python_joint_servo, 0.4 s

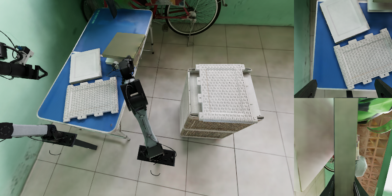R joints 30 139 89 41 20 -88, 595 -33 100, 97 17 -15, 14 5 99, 25. L joints 12 76 98 -84 7 10, 274 348 306, 48 -2 -88, 0 -100 2, 92. Camera -53 -341 864, 42 15 -90, 17 -98 -9
right.servo_j([0.523, 2.433, 1.559, 0.723, 0.347, -1.542])
right.gripper.move(0.025)
left.servo_j([0.206, 1.335, 1.716, -1.464, 0.119, 0.178])
left.gripper.move(0.092)

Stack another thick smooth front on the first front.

right.servo_j([0.530, 2.461, 1.587, 0.737, 0.329, -1.534])
right.gripper.move(0.000)
